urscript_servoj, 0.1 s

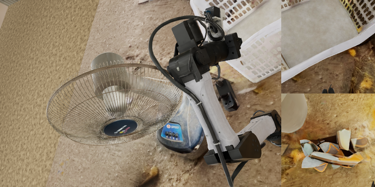R joints -13 77 99 -84 -6 -11, 274 -271 319, 49 1 -87, 1 -100 -1, 92. L joints 40 60 95 -90 18 9, 178 312 349, 61 13 -78, 38 -91 15, 0. Camera -25 -241 1067, -6 75 -66, 45 -57 -69
servoj([-0.2244, 1.3385, 1.7337, -1.4714, -0.1082, -0.1909]) # right
rq_move(0) # right
servoj([0.6968, 1.0488, 1.6566, -1.5721, 0.3125, 0.1636]) # left
rq_move(255) # left

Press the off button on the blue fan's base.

servoj([0.8747, 0.9419, 1.5442, -1.5714, 0.4034, 0.1821]) # left
